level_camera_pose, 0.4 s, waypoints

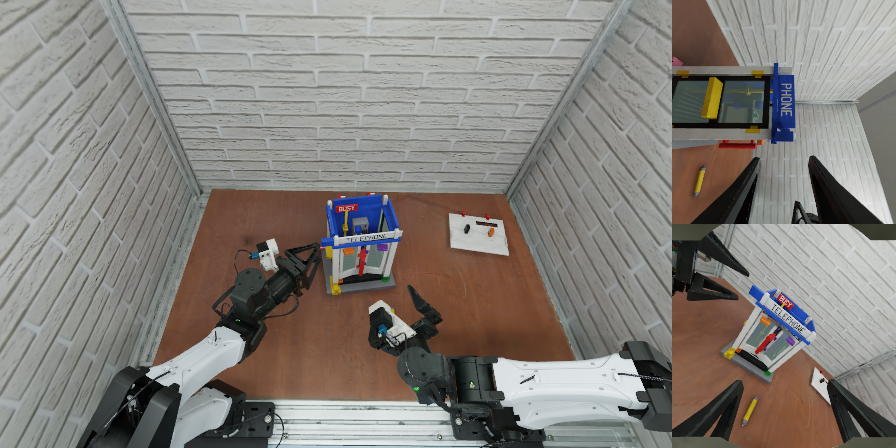R 128 650 303, -22 16 96, 75 -60 27, 88. L -44 656 428, 67 1 74, 1 -100 1, 48. Camera 897, 1 78 62, 100 -1 0
R532663326478516596575440527088 L489664357567501574501400501048

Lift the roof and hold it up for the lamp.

R535664338484539591572441538032 L481668356561523575524403510048
